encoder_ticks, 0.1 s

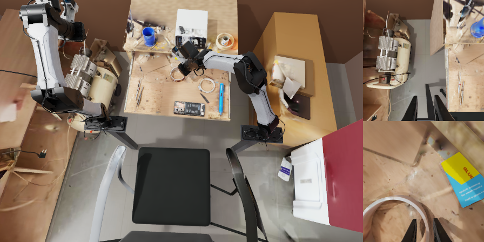R joints 51 132 96 -25 1 1, 344 30 25, 32 38 -87, 76 -65 0, 23. L joints 13 77 98 -83 6 11, 277 445 318, 47 1 -88, 0 -100 -1, 23. Camera -267 4 985, 30 1 -95, 7 -100 1
2634,3545,3143,1764,2059,2064,23,2197,2923,3161,1099,2114,2174,23

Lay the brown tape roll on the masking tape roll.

2631,3555,3147,1772,2054,2056,23,2197,2923,3161,1099,2114,2174,24
